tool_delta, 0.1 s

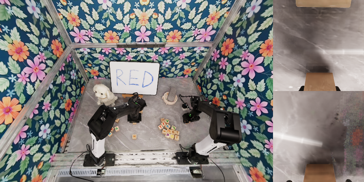R 408 849 360, 0 100 -2, 97 1 24, 55. L -19 846 353, -1 100 -1, 100 1 2, 29. Camera 875, 0 79 62, 100 0 0

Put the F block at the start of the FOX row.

R500500500500500500496 L500500500500500500471
